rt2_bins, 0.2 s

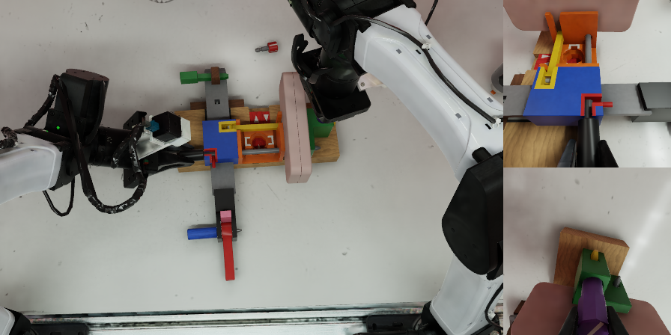R 325 -143 123, -1 0 -100, -95 -31 1, 22. L 278 64 53, 5 -86 -50, -100 -6 -1, 16. Camera 0 0 854, 31 -5 -95, -3 -100 4

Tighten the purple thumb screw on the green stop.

0 128 128 128 128 129 128 255 128 128 128 128 128 128 255
